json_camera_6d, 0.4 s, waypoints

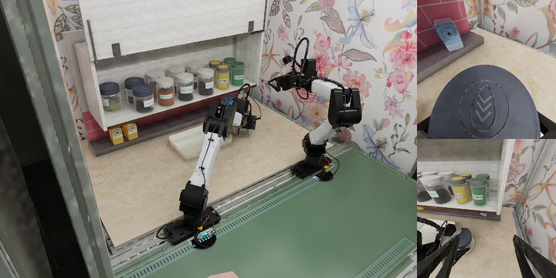R 319 -277 1509, -64 -18 75, 75 -35 56, 85. L 175 -92 1616, 21 -6 98, 97 14 -20, 91. Camera 866, 0 -84 -54
{"right": {"position": [0.319, -0.277, 1.509], "rotation": [-0.163, -0.919, -0.358, 0.749, -0.351, 0.561], "gripper": 0.085}, "left": {"position": [0.175, -0.092, 1.616], "rotation": [0.125, -0.989, -0.083, 0.970, 0.140, -0.199], "gripper": 0.091}}

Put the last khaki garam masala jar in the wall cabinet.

{"right": {"position": [0.319, -0.276, 1.509], "rotation": [-0.168, -0.922, -0.348, 0.750, -0.349, 0.561], "gripper": 0.085}, "left": {"position": [0.169, -0.087, 1.619], "rotation": [0.137, -0.989, -0.058, 0.967, 0.146, -0.208], "gripper": 0.065}}
